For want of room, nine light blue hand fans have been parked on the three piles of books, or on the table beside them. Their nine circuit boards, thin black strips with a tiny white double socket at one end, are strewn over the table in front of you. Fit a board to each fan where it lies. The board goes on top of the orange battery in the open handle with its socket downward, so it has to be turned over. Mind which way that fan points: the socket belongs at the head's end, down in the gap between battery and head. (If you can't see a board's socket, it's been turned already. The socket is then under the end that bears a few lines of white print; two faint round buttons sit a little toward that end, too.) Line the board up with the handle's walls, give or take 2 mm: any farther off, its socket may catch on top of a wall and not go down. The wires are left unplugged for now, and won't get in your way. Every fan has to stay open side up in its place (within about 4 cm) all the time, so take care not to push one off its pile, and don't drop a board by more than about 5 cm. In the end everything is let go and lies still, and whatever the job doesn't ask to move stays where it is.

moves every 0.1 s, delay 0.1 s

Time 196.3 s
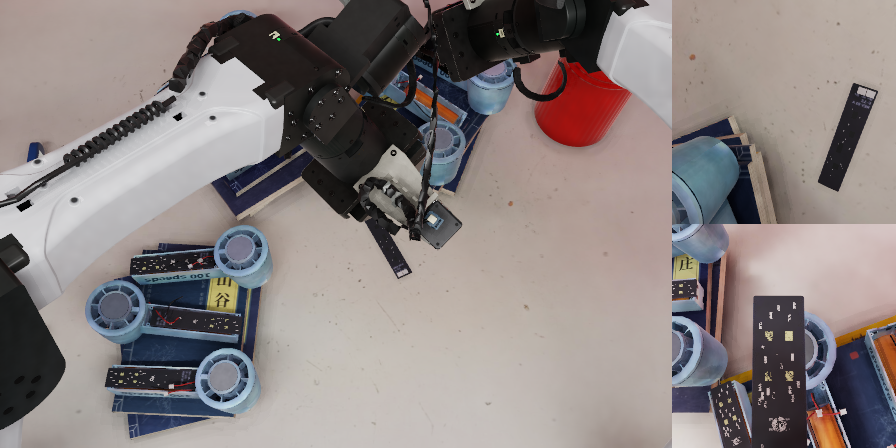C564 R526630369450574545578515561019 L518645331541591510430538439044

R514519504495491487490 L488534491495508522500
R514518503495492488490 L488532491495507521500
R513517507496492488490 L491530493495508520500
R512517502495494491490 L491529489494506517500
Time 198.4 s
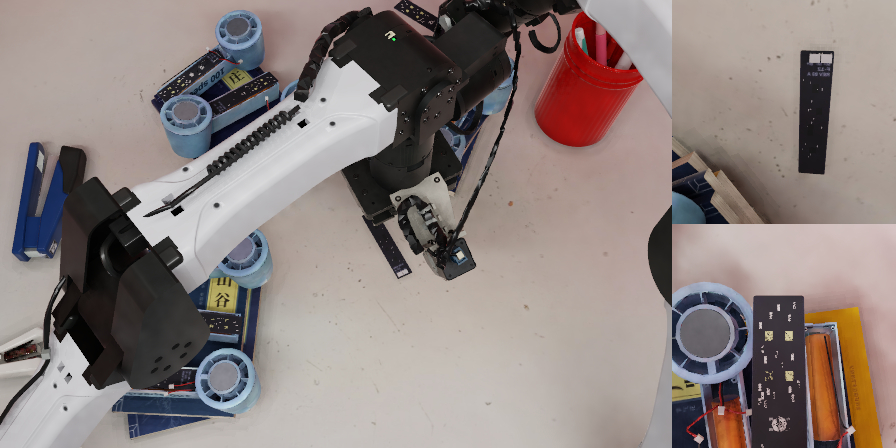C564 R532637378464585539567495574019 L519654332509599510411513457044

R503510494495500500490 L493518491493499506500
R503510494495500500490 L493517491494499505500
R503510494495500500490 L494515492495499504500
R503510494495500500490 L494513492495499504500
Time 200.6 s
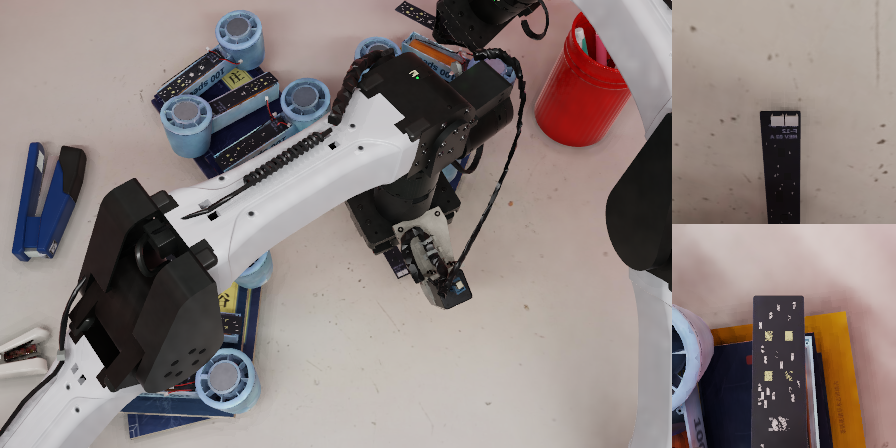C564 R534645386465588533567498575019 L519665327501600503409502458044

R502507499498496501490 L501525498497498501500
R502507500499497501490 L501524498497498501500
R501509500498497501490 L500523498497498502500
R500511500498497501490 L500522497497498502500
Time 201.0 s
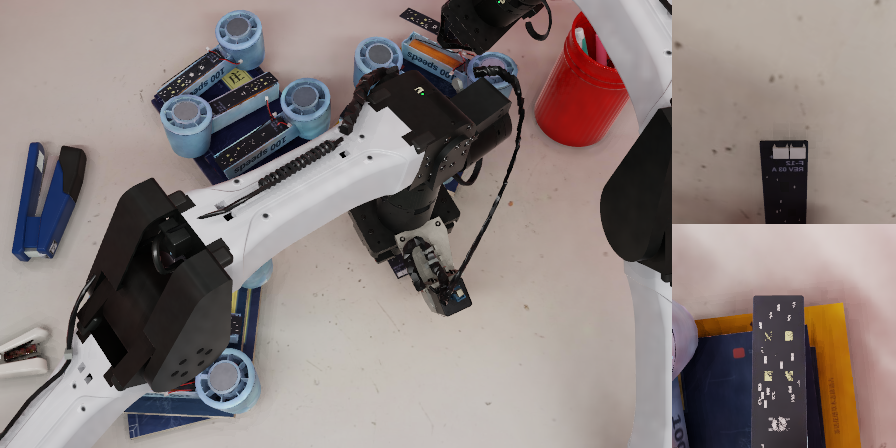C564 R536647387466589530565499576019 L520671328500600502410501457044

R499510500498497502490 L500517497497499501500
R500507498 L500515497
R500505497 L499515496
R501506496 L499517496
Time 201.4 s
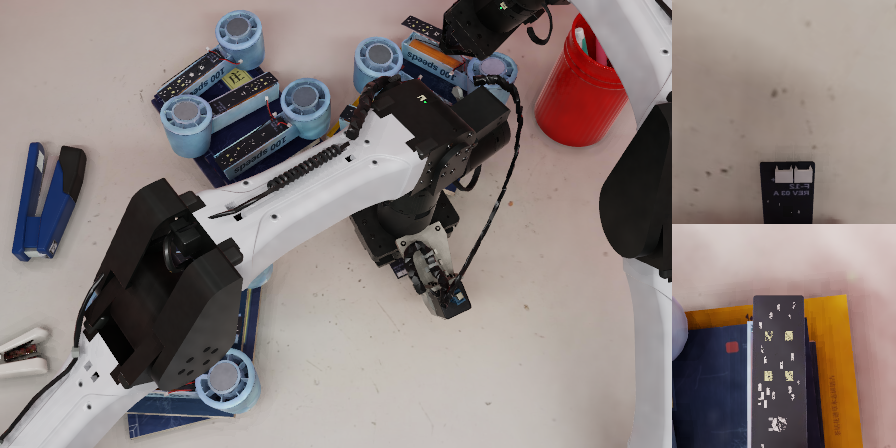C564 R537651386465590528564501577019 L520674328500600501410500457044

R500500497 L499516496
R498493499503499502490 L500511497
R498493499503499501490 L500510497
R498493499 L500507497
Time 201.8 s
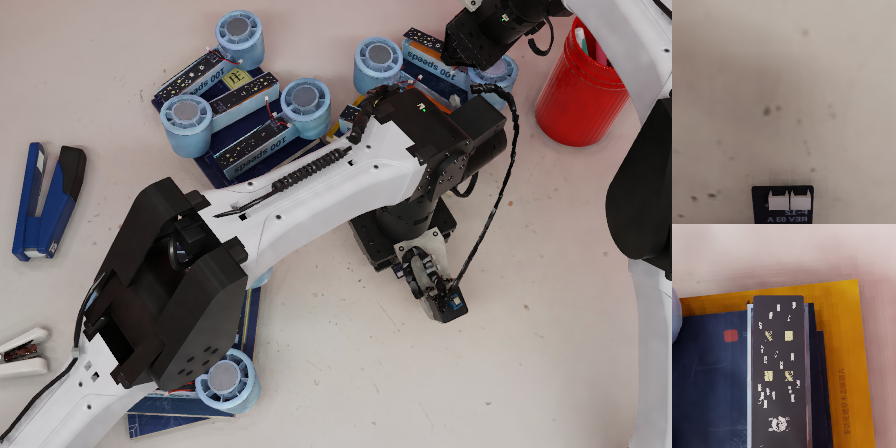C564 R537654385464590527564503577019 L520677327499600501410500457044

R498493499 L499507497
R498493499 L499507496
R498493499 L499507496
R498493499 L499507496
R498493499 L499507496
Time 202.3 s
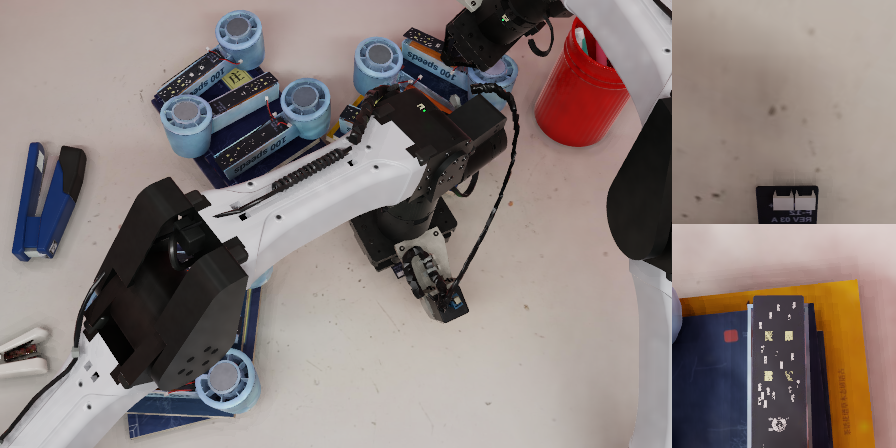C564 R537654385464589527564502577019 L520677328500600501410500457044

R498493499 L499507496
R499493499 L499507496
R498493499 L499507496
R498493499 L498507496
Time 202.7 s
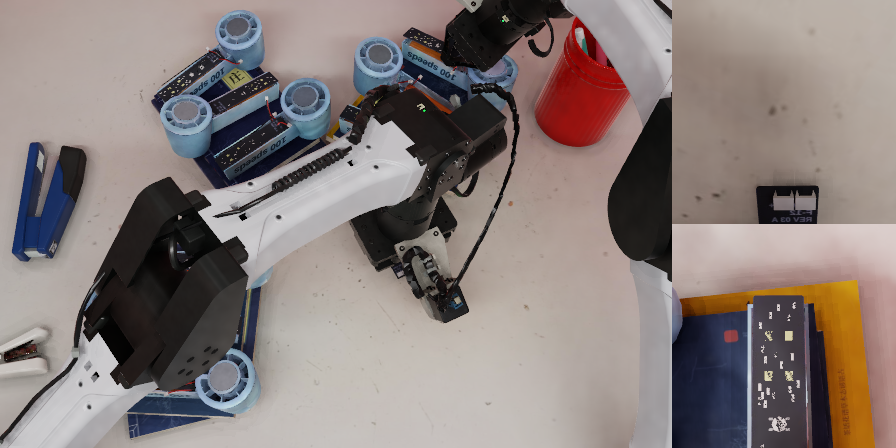C564 R537654385464589527564502577019 L520677328500600501410500457044

R499493500 L498507496
R499493500 L498507496
R499493499 L498507496
R499493499 L498507496
R499493500 L498507496
R499493500 L498507496
R499493500 L498507496
R499493499 L498507496
R499493499 L498507496
R499494500 L499506496
R499493500 L499506496
R499493500 L499506497
R499493500 L499506496
R499496500501500500514 L499506497498499501460
R500499500500500500511 L499506496498499501460
R500499500500500500509 L500506498499499500478
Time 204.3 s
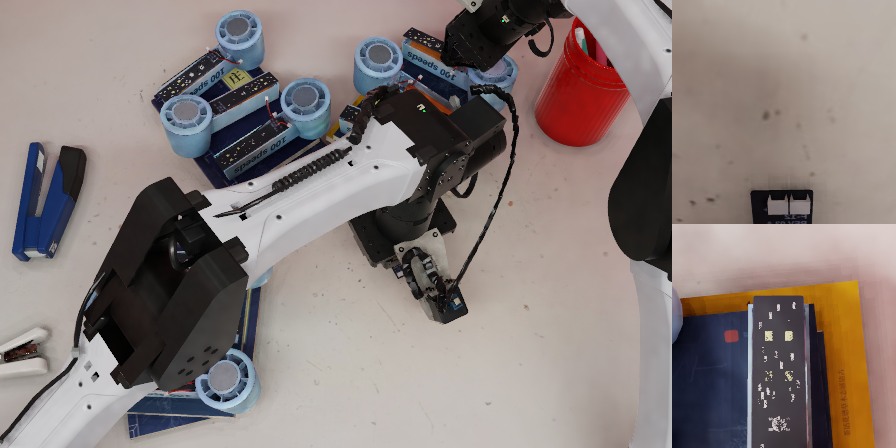C564 R537654385464589527564502577024 L520677327500600501410500457021

L499506497499499501483
L498506498499499501483
L498506498499499501483
L499506497
L499506498
L499506498
L498506497
L499506498
L498506497
L498506498
R499498501 L499506498
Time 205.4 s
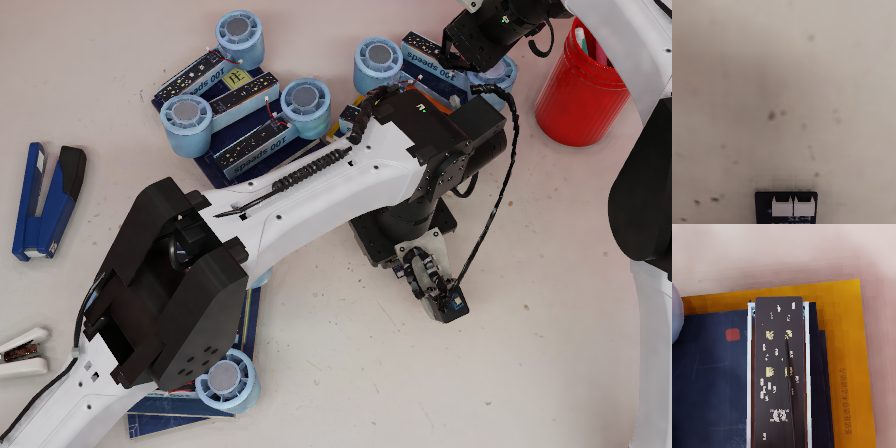C564 R537654385464589527564502577029 L520677327500600501410500456019

R499498501 L498506497
L499506497
L498506498
L498506498
L498506497
L499506497
L498506497
L498506497
R500493500502500500500 L501494499500500499490
R501485500503500501500 L503482501502500496490
R501472500506500501500 L499474501502496490490
R500460500509500502500 L495467500501492483490
